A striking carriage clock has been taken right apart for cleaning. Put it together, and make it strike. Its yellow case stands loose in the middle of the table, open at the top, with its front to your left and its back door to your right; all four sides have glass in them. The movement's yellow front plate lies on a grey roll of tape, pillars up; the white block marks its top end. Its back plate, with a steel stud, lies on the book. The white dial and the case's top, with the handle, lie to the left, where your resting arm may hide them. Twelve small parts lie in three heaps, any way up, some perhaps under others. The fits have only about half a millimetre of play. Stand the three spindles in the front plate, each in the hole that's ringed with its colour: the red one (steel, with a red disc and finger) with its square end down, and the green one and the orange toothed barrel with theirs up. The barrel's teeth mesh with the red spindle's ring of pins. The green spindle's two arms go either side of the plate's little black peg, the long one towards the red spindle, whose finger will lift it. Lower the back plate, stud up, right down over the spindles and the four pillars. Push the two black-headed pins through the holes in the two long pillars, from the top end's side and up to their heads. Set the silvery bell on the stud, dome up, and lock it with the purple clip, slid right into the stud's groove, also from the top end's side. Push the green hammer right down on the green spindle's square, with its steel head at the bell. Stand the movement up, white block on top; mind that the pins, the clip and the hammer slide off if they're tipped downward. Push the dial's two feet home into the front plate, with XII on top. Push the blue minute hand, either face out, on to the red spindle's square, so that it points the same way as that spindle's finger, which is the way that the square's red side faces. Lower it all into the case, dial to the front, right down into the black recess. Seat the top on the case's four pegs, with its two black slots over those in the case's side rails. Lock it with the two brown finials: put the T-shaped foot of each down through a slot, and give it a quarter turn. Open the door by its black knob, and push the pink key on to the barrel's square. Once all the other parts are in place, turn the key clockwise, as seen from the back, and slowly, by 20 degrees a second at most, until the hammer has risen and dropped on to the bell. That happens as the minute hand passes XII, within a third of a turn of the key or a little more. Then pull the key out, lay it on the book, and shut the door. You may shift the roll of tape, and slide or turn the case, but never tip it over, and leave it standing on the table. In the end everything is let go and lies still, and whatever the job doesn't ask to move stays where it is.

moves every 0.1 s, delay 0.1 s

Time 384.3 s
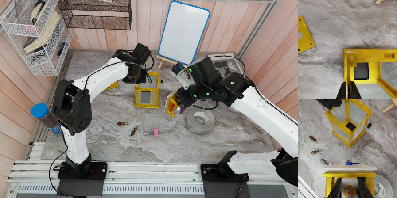C557 R534647350461581544576501565020 L491671387504590544600498495006

L498500498
L498500498
L498500498
L498500498
L498500499
L498500499
L498500499500499501494
L498500499500499501494
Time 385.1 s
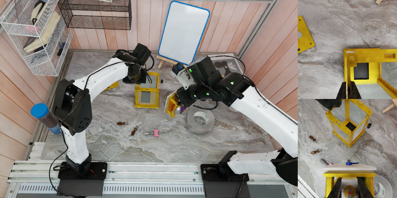C557 R534647350461580544576501565020 L491671387504590543600498495004

L498500499
L498500499
L498500499
L498499499
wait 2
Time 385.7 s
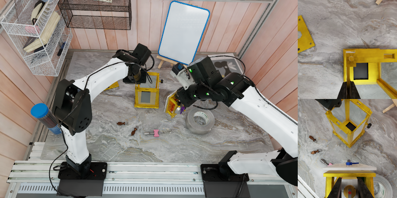C557 R534647350461580544576501565020 L491671387504590544600498496004

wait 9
L499500500500502501497
L500500500500504501497
L502500501500508501497
L504500501500513501497
L507500502500518501497
L510500502500522500497
L513500502499525499497
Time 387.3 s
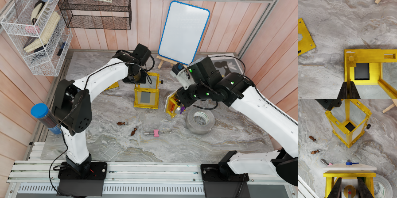C557 R534647350461580544576501565020 L491671387504590544600500491004

L516500502499528499497
L520500501499530498497
L523500500499531498497
L526499499499532497497
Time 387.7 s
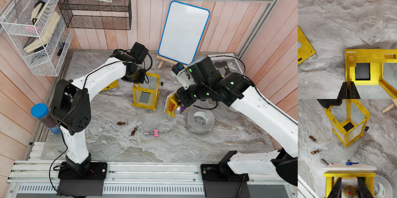C557 R534647350461580544576501565020 L490671389508590544597502477004

L529499498498533497497
L531499497498534497497
L533499497498535497497
L534499495498535496497
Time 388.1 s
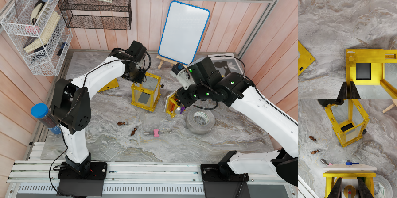C557 R534647350461580544576501565020 L491671390514590542592504462004

L534499493498534496497
L533499491497530495497
L533499491497529495497
L533499490496530495497
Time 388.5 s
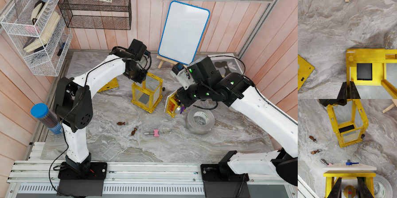C557 R534647350461580544576501565020 L494671391519590540584506447004

L530499488496527495497
L528500486496524495497
L525500485495522495497
L523500485495519495497
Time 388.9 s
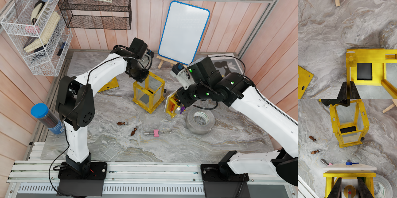C557 R534647350461580544576501565020 L497671392524589538578506437004

L522500486495518495497
L521500486495516495497
L520500487495515495497
L520500487495514495497
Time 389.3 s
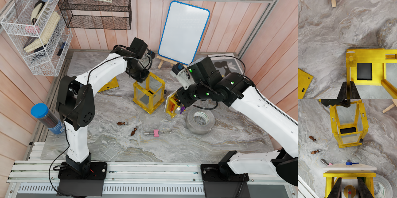C557 R534647350461580544576501565020 L498671391525590536575506434004

L519499487496513495497
L517499487496511495497
L516499488496509495497
L514500490496506495497
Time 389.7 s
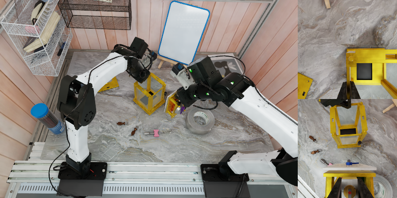C557 R534647350461580544576501565020 L499671391527590534570505429004

L513499491497504495497
L512499491497503495497
L511500492497502495497
L510500494497501496497
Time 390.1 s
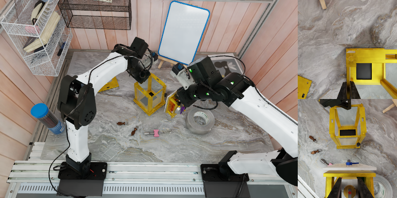C557 R534647350461580544576501565020 L500671390529590532567505426004

L509500494498501496497
L508500495498500496497
L507500496498500496497
L507500496498500497497
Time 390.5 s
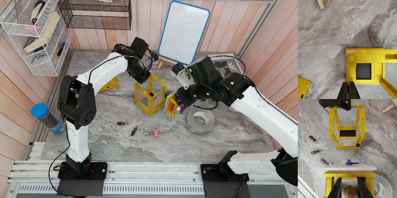C557 R534647350461580544576501565020 L500671389530590531567504426004

L507500497498500497497
L507500497499500497497
L506500497499499497497
L506500498499499497497
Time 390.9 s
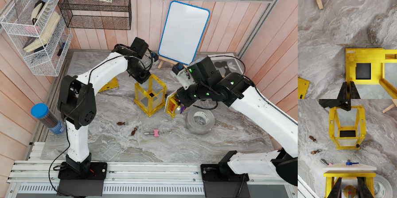C557 R534647350461580544576501565020 L501671389530590530566503425004

L505500499
L504500499
L504500500
L504500500
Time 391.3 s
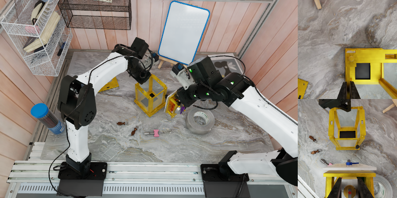C557 R534647350461580544576501565020 L501671388531590529566502425004

L503500501
L503500501
L503500501
L503500502
L503500502
L503500502
L503500502
L502500502
L502500502
L501500501
L501500501
L501500500501499499514
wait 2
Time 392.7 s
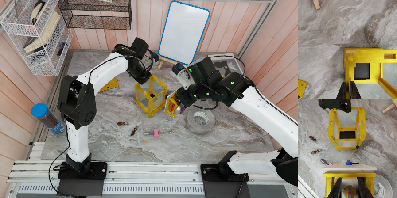C557 R534647350461580544576501565020 L502672387532590528566500424011

L496498505502498500491
L496498505502498500491
L497498504502498500495
L496498504
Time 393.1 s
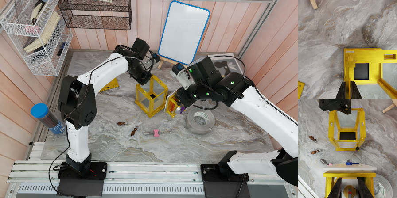C557 R534647350461580544576501565020 L503672387533590528565500424007

L497498504
L497498504
L497498504501498500514
L496498504501498500514
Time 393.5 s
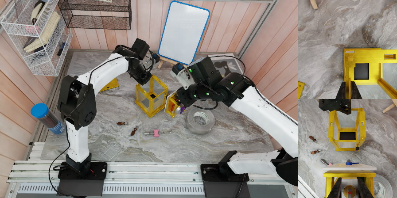C557 R534647350461580544576501565020 L503672386533590527565499424012

L495498506502498500509
L493498508503497501500
L493498507502497501500
L492498507502497501500
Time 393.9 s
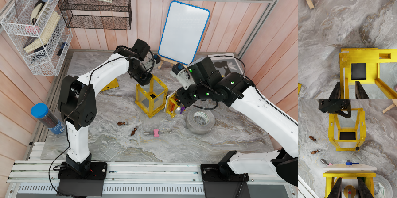C557 R534647350461580544576501565020 L504672386534590526565498424020

L493498507502498501500
L493498507502498502500
L493498507503498501500
L494498506503498501500
L496498506502499501500
L497495507503499501500
L498494507503499501500
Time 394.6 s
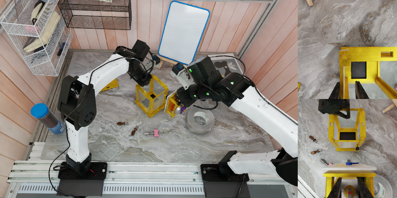C557 R534647350461580544576501565020 L503673385533591525565497424020

L498494508504499500500
L499494508504499500500
L499494507504499500500
L501494506503499500500
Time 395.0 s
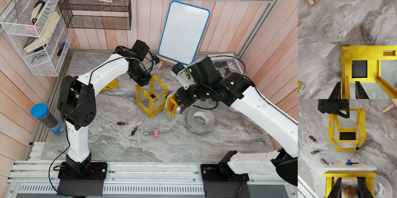C557 R534647350461580544576501565020 L502673385532591526566498425020

L502494505
L502496504
hold
hold
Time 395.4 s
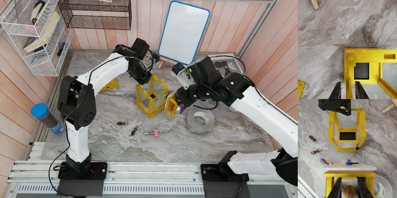C557 R534647350461580544576501565020 L502671387532590528566500425020

L500502499
L500502499
L500502499
L500502499
L500502499
L500502499
L500502499
L500502499
R497499501 L499500497
R494497502500499499490 L497498495499501501500
R488491509 L495490490498502500500
R482487515 L494482486497503500500
R477485520498500498490 L492465482497511492520
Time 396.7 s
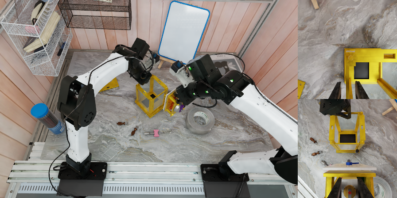C557 R532644352460580545576501565020 L502671386532591528566500425020

R476485521498500497490 L492450481498518484520
R476486520497501496490 L484441480505528471511
R477487519497501496490 L479438478511536461500
R478487519496501496490 L473459475520539456500
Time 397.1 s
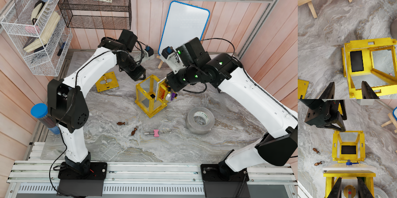C557 R523636361459579545575501566020 L496658384549584524555491417039

R478487520497501496490 L472479476528539454500
R482495520497502497490 L480506476529533459500
R485504519497502497490 L486515480529526463500
R488512517496502496490 L494514485523518473500
